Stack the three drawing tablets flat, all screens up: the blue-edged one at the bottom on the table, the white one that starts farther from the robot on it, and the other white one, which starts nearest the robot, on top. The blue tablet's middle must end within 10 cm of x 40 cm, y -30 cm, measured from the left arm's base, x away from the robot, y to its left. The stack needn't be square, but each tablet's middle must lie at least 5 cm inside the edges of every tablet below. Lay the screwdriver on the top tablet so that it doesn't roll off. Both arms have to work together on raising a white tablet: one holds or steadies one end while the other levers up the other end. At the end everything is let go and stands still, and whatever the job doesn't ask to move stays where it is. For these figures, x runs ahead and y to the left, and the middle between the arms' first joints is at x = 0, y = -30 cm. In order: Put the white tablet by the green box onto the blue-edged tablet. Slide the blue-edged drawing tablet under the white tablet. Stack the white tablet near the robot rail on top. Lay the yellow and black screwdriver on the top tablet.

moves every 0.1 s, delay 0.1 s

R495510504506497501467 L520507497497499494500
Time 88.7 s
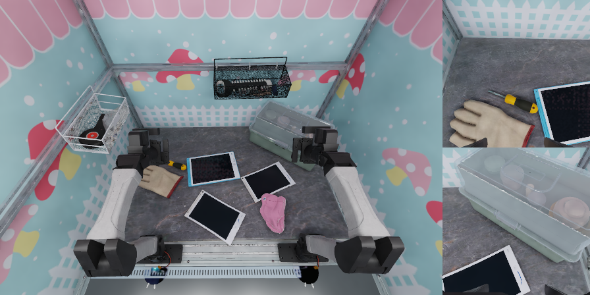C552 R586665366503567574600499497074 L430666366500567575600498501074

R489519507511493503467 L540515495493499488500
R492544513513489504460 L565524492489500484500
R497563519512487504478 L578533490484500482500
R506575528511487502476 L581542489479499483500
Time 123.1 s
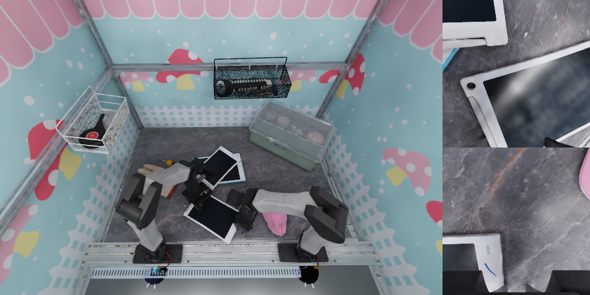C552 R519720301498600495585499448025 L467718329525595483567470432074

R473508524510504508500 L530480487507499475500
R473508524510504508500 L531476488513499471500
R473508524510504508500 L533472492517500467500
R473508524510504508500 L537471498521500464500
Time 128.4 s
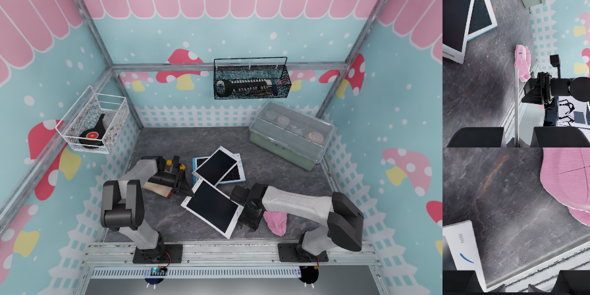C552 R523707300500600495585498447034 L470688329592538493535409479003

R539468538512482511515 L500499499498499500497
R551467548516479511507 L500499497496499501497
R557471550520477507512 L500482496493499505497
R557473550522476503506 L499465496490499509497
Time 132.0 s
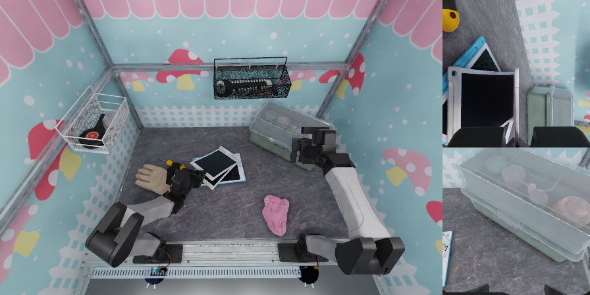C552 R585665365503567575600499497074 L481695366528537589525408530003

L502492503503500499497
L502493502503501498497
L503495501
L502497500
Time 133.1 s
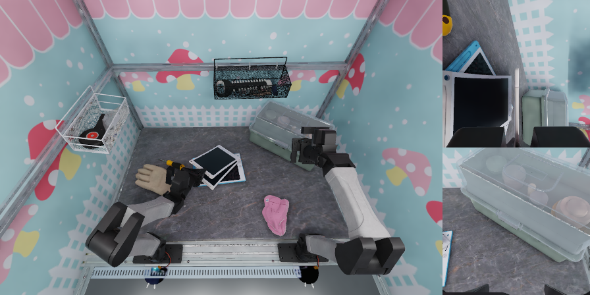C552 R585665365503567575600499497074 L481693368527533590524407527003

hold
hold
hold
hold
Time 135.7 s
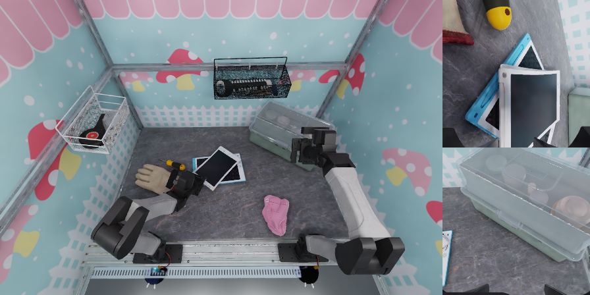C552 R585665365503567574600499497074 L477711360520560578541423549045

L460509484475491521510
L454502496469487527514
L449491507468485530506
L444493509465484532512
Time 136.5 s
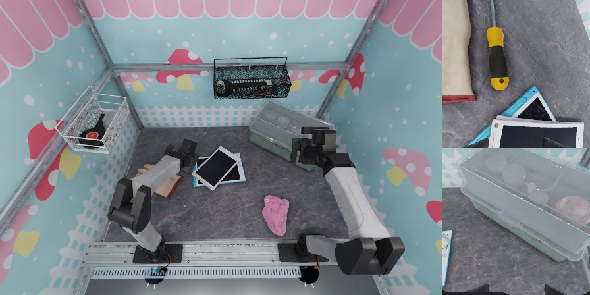C552 R585665365503567574600499497074 L461702377479584550544463582071

L449492495466490527500
L459493496474492522500
L468494498480494517500
L475496487484497513500
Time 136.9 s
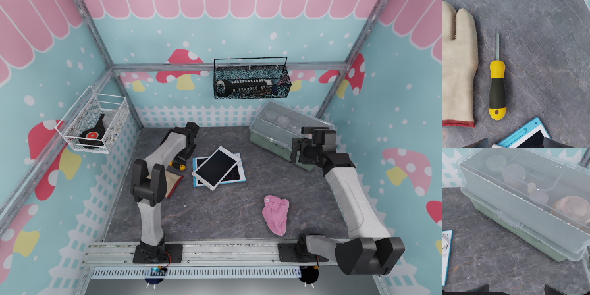C552 R585665365503567574600499497074 L452699388460587530540487591072

L480497481486498510500
L481498476488499509500
L483498479489499508500
L484499482491499507500
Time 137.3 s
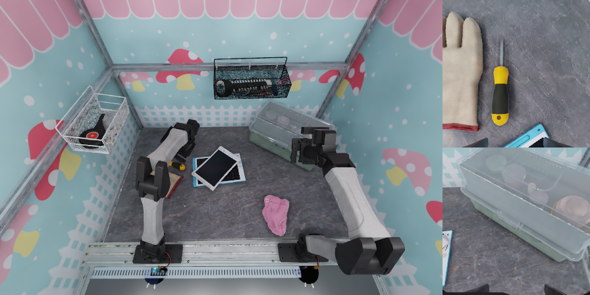C552 R585665365503567574600499497074 L450699388456586525539493592072

L485498484492499507500
L487499485492499506500
L490499487493500504500
L494500489495500503500
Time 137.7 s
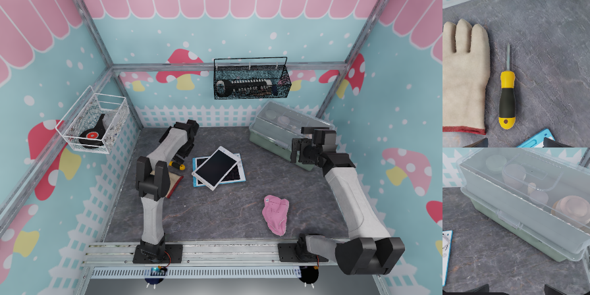C552 R585665365503567574600499497074 L448698386452585522538498592072

L497501492496500502500
L500501495
L501501498
L502500500
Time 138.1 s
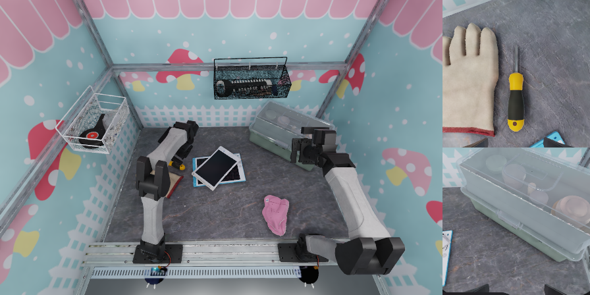C552 R585665365503567574600499497074 L446698383450585518538503592072

L502500502
L503499502
L502499502
L502500502
L502500501
L502500501
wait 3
L495511509503501499496
L490522516505502498500
L484533516504502498490
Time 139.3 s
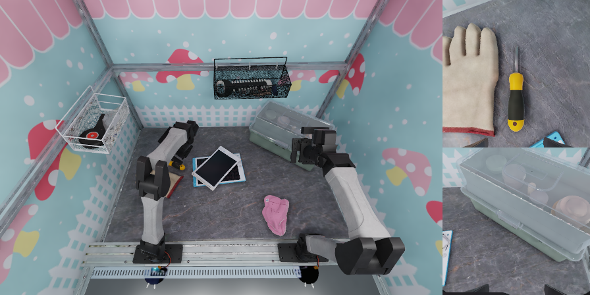C552 R585665365503567574600499497074 L446699384450585519538502592069

L477538512
L478535512
L482534511502502499500
L488531510
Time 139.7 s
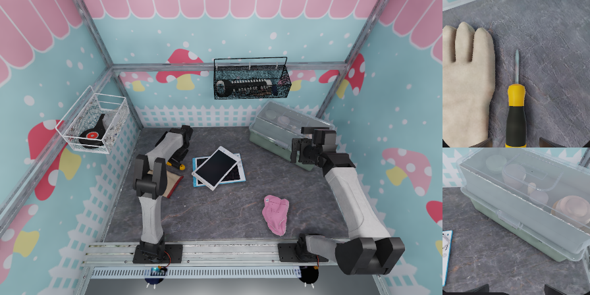C552 R585665365503567574600499497074 L439709386450584519537501593061

L490531507500502499500
L492527503
L493523500498501499500
L496516498498502499475
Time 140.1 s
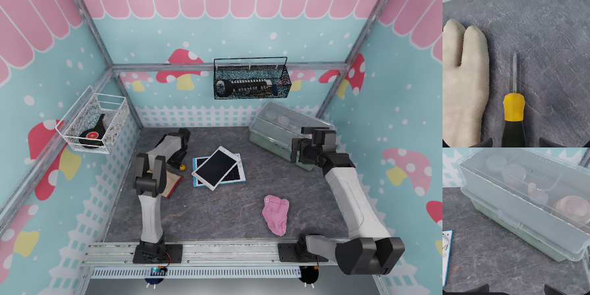C552 R585665365503567574600499497074 L436716388450584520537501593061

L498512497498502499475
L499510497498502499465
L499510496498501499484
L499510496498501498485
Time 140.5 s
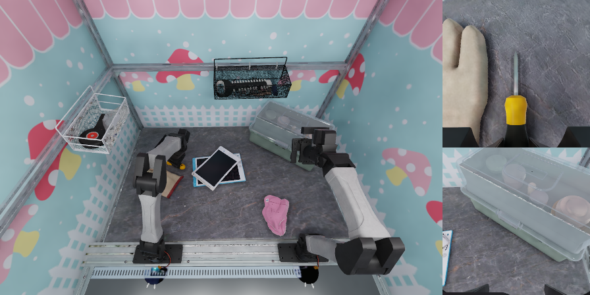C552 R585665365503567574600499497074 L435717388450584520538501592030

L499510496499501498487
L499510497499501498487
L499510496498500498487
L499510496
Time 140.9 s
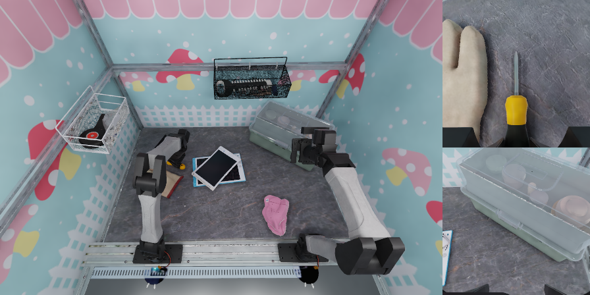C552 R585665365503567574600499497074 L435717389450584520539501592030

L499510495
L499506493497500499490
L498502492496500499490
L498492490495500499490
L498482489495500499490
L499471493497500499490
L499460497499500499490
L501462501
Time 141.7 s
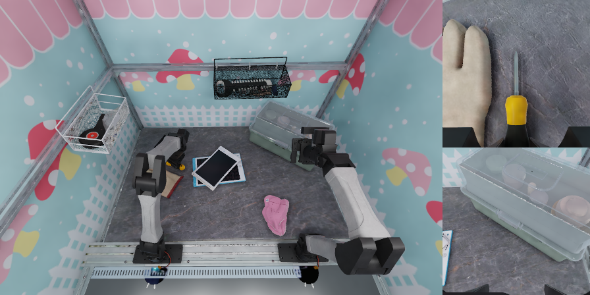C552 R585665365503567574600499497074 L435716387450585518538503592029

L501468502
L500476498
L500478496
L500477498
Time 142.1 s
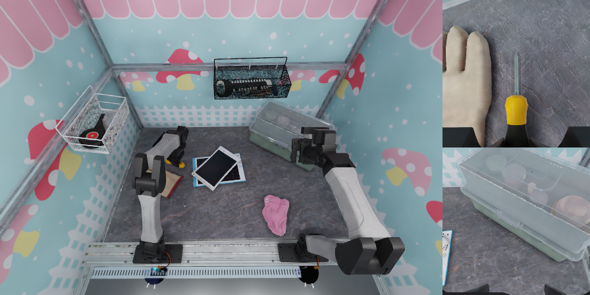C552 R585665365503567574600499497074 L435713388450585518538503592029

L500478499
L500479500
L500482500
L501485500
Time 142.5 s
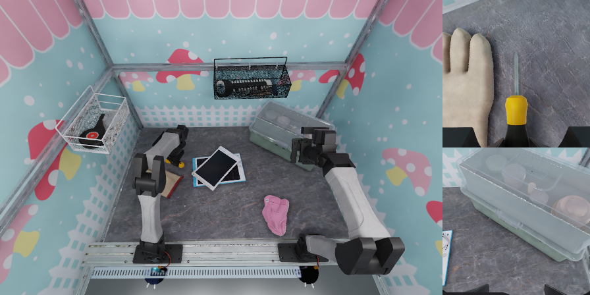C552 R585665365503567574600499497074 L435711388450585517538504592029

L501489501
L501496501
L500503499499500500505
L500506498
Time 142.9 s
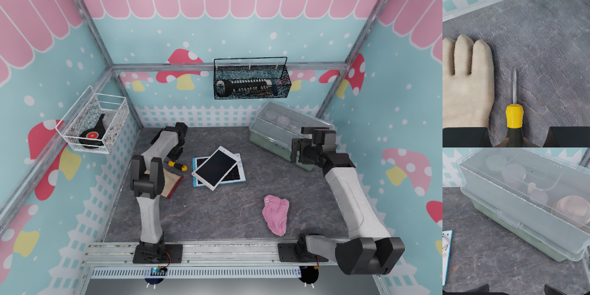C552 R585665365503567574600499497074 L435706388451585520539501592017

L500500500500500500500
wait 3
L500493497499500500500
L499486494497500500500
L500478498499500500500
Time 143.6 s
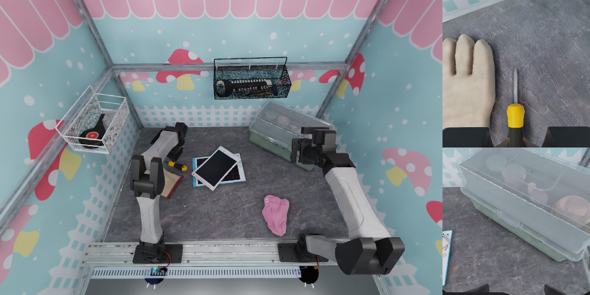C552 R585665365503567574600499497074 L435705388451585519539502592016

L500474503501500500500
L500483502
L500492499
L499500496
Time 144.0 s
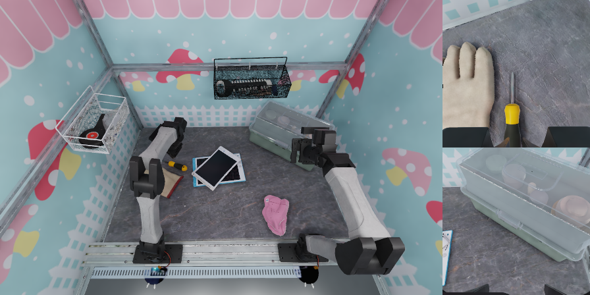C552 R585665365503567574600499497074 L435698389451585521539500592016

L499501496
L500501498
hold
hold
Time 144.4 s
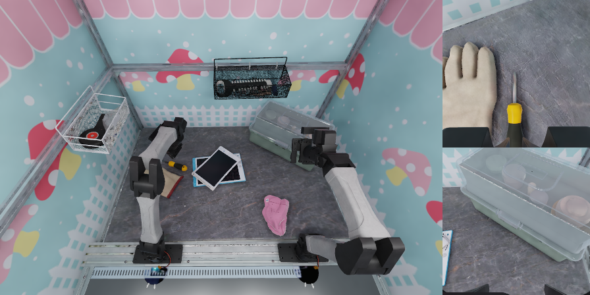C552 R585665365503567574600499497074 L435698388451585520539501592016

L503505500501500500528
L507509501502499499528
L511518500503500499527
L514526499503499499507
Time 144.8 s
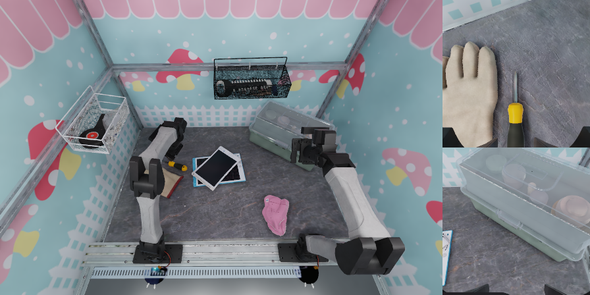C552 R585665365503567574600499497074 L435699388451585519539502592047

L517532501504499498506
L519532505506500498500
L516532508507500498500
L513532508507499498500
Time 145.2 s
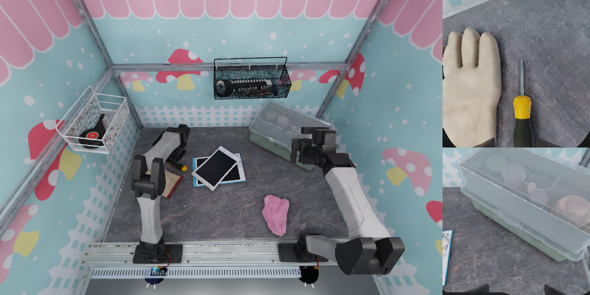C552 R585665365503567574600499497074 L437708384450585516539505592054

L510529510506499498500
L508527510506499498500
L507526509505499499500
L507527505503499499500
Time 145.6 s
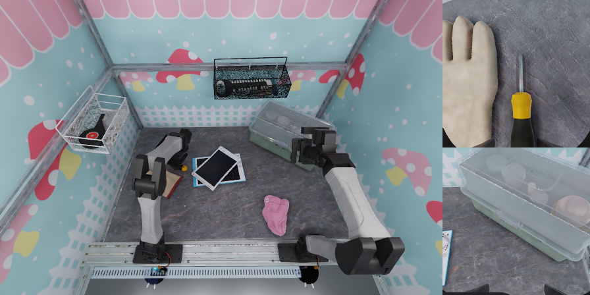C552 R585665365503567574600499497074 L438714384451585518539503592054

L506524504
L506523503
L506521503
L506520502
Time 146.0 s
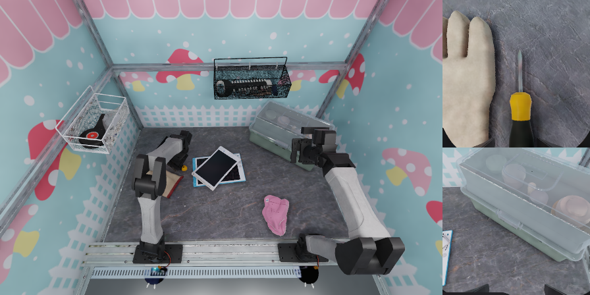C552 R585665365503567574600499497074 L438716384451585519539502592054

L506518503
L506517502
L506517502
L506517501
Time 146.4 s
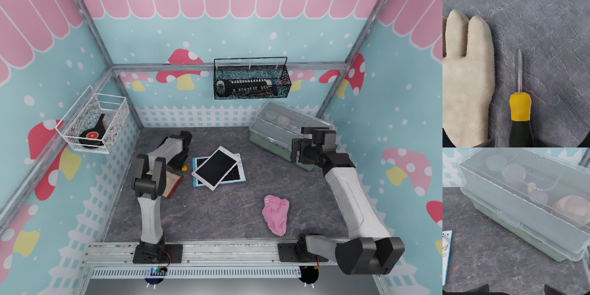C552 R585665365503567574600499497074 L438716384451585520539501592054

L505516501
L503513501
L501509501
L500504500
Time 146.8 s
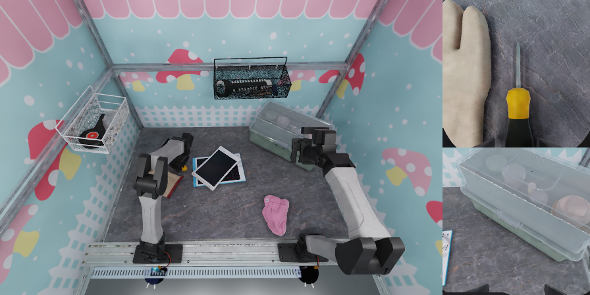C552 R585665365503567574600499497074 L440720385451585520539500592054

hold
hold
L500500500499500500483
L500500501499500500483
L500500501498500500471
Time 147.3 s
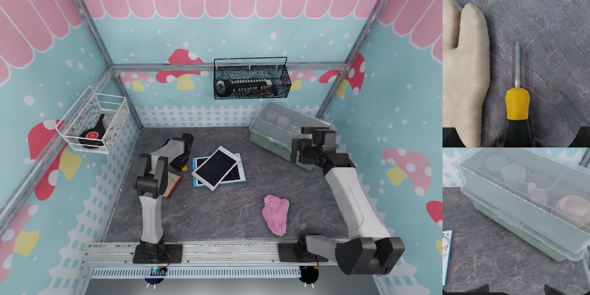C552 R585665365503567574600499497074 L440720385451585520538500592039

L500500500498500500482
L500500500498500500484
L500500501499500500486
L500500500498500500486
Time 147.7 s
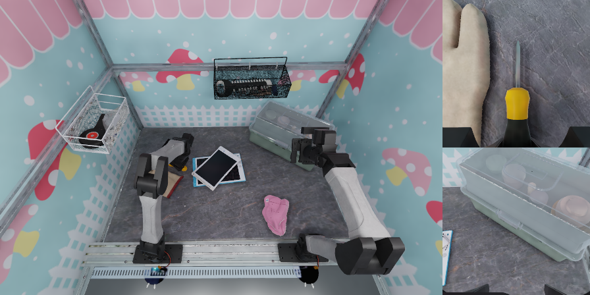C552 R585665365503567574600499497074 L440720385451585520538500592031

L500500500498500500486
L500497498
L499495497
L499487496498500500490
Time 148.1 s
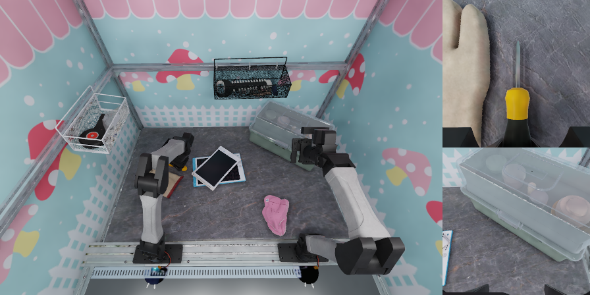C552 R585665365503567574600499497074 L440720385451585519538502592031

L499479494
L499469498
L499461502502500500490
L499466502
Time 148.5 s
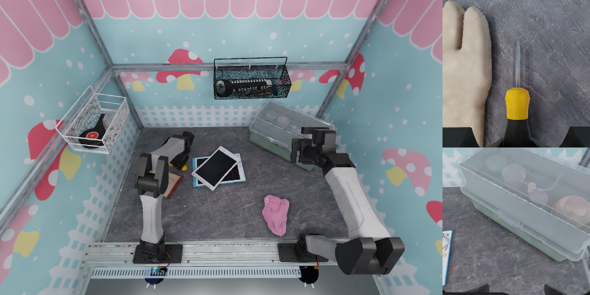C552 R585665365503567574600499497074 L440717385451586517538503592031

L498476498
L497481494
L497481496
L498481497
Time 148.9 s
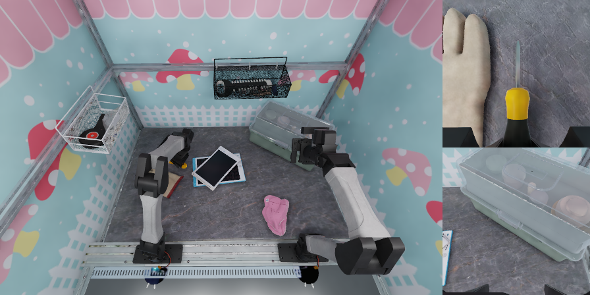C552 R585665365503567574600499497074 L441715386452586518538503592031

L498481498
L498481499
L499482501503500500490
L499484503504500500490
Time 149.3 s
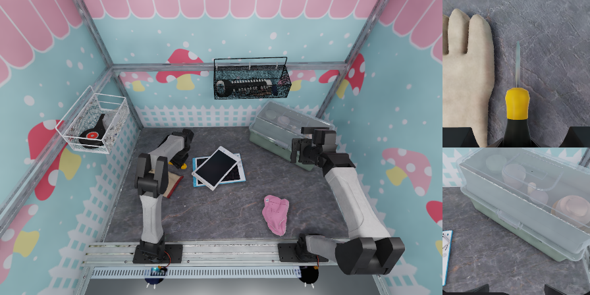C552 R585665365503567574600499497074 L440714384451586516538504592031

L499489503503500500490
L499496502
hold
L499503500
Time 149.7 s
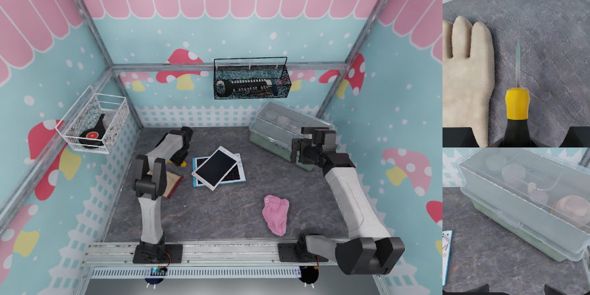C552 R585665365503567574600499497074 L440710385452586519538501592031

L499503501
L499503501
L499503500
L499503500
L499503500
L499503500
L499502500
L499502500
L519498500499514499490
L539495500499529497490
L563494498500544496490
L582493496501553494490
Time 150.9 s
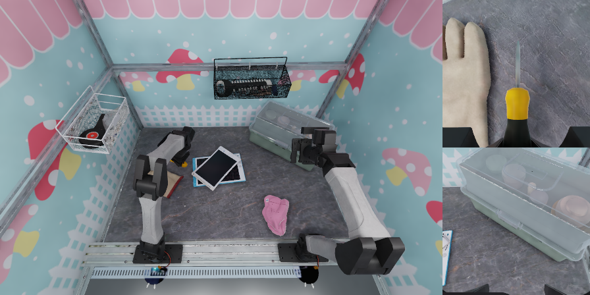C552 R585665365503567574600499497074 L444710385454586523550504586031

L589493493502558494490
L589495495503558494490
L584499494505557496490
L582502494506556497490
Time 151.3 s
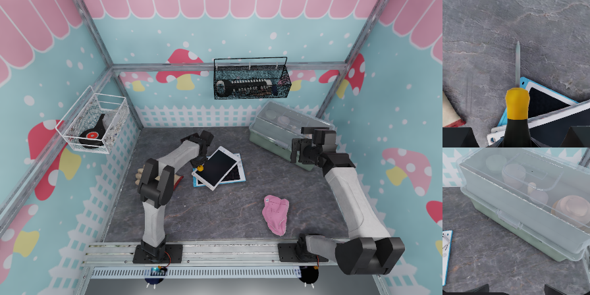C552 R585665365503567574600499497074 L470709381474587542588503547031

L570506493506548497490
L560508494506541497490
L537510497504525497490
L519513498502514497490
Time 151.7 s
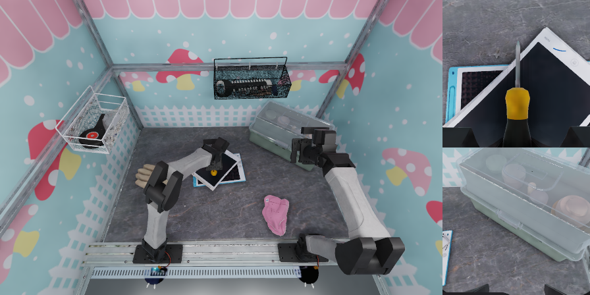C552 R585665365503567574600499497074 L489712378496586551600503504031

L509514499501507497490
L506516497500504498490
L505515497499503498490
L505514498499503497490
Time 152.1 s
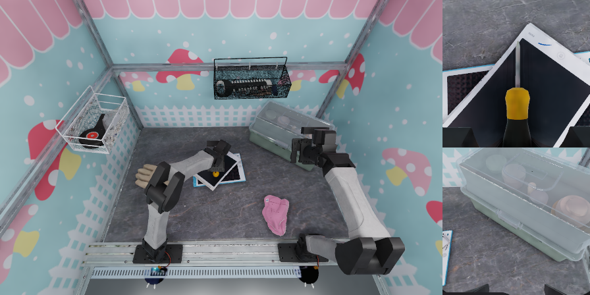C552 R585665365503567574600499497074 L491714378499585552600503498031

L505513498499503497514
L504513497498503498500
L504512496498503498510
L504511496498503498495
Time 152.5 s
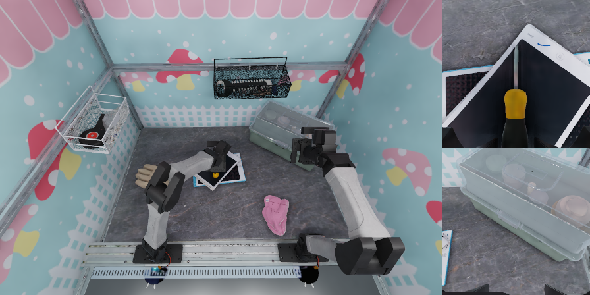C552 R585665365503567574600499497074 L491714378500585553600502498045

L504511495498503498512
L503511494497503499515
L500507493496502500518
L499501492496502501508
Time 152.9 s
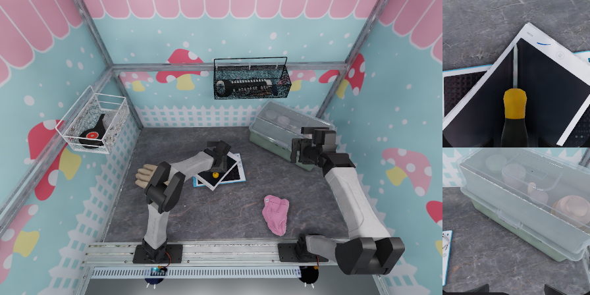C552 R585665365503567574600499497074 L491715378500585553600502497058

L497488491495502501514
L496475490495502502507
L491457490496502501505
L489442492498502500500
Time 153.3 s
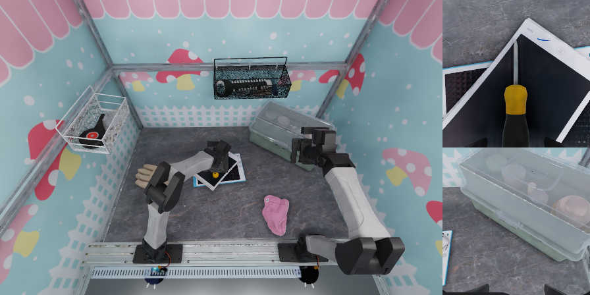C552 R585665365503567574600499497074 L491713377500586550600503496074

L475435489
L462433488500503498500
L441443485
L429454481499503500500
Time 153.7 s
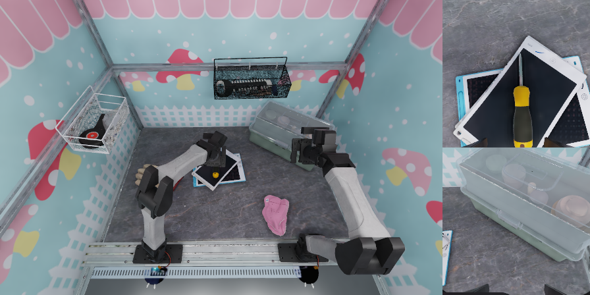C552 R585665365503567574600499497074 L486696376503585552600501494074

L424472475497502501500
L426487470495503502500
L443497473494503502500
L458500477494502501500
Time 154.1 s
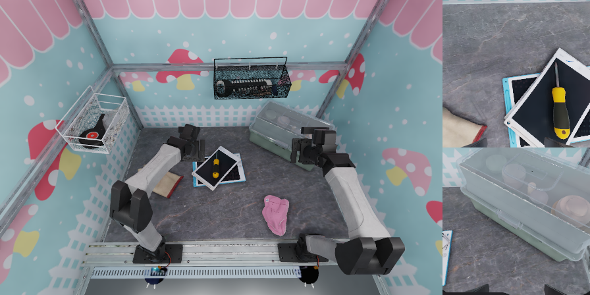C552 R585665365503567574600499497074 L462685374502583555600500497074

L479501482495503500500
L491501485496503500500
L498501486496503500500
L498500487496502500500
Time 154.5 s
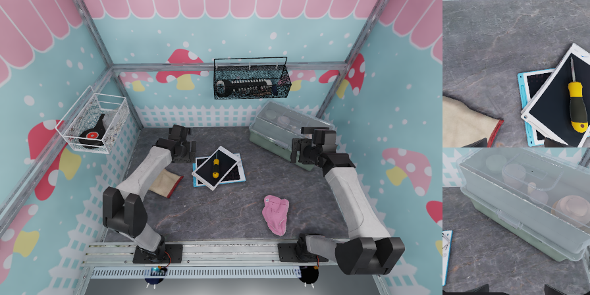C552 R585665365503567574600499497074 L454684372501584554600501496074

L498500487496501499500
L498500487497501499500
L498500489
L497500492
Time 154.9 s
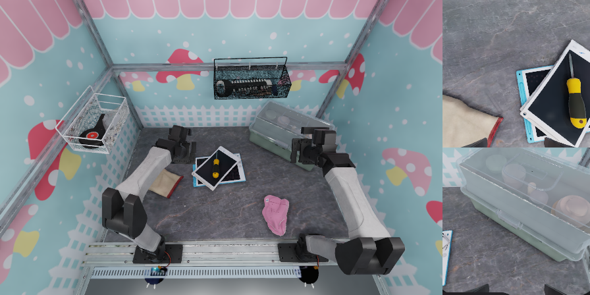C552 R585665365503567574600499497074 L454684371503585553600500495074

L498501496
L498502499
hold
hold
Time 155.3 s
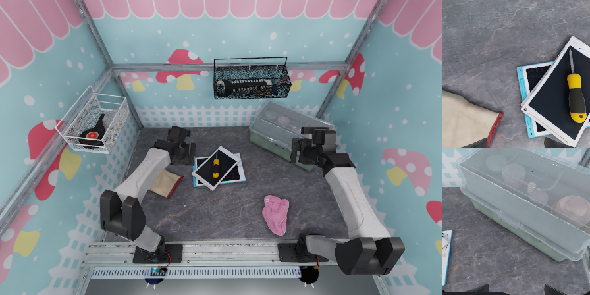C552 R585665365503567574600499497074 L454684369503586552600500495074

hold
hold
hold
hold
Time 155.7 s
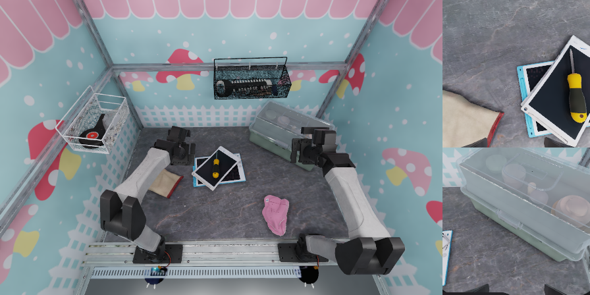C552 R585665365503567574600499497074 L454685369503586551600500495074

hold
hold
hold
hold
